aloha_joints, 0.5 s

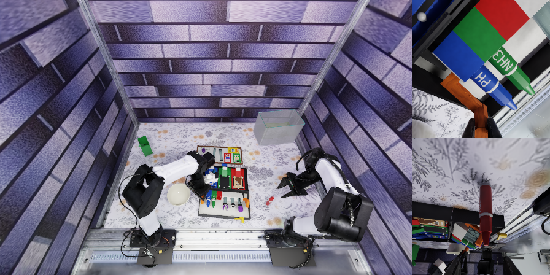R joints -21 80 56 -87 -28 51, 164 -285 131, -10 54 -83, -98 -21 -2, 40. L joints -42 98 68 -69 21 6, 158 86 80, -32 -16 -93, -68 -65 34, 14. Camera -143 68 886, 65 0 -76, 0 -100 0
[-0.735, 1.711, 1.180, -1.200, 0.363, 0.113, 0.15, -0.367, 1.389, 0.984, -1.510, -0.486, 0.897, 0.42]

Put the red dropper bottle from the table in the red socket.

[-0.735, 1.711, 1.180, -1.200, 0.363, 0.113, 0.00, -0.367, 1.388, 0.951, -1.492, -0.501, 0.933, 0.42]
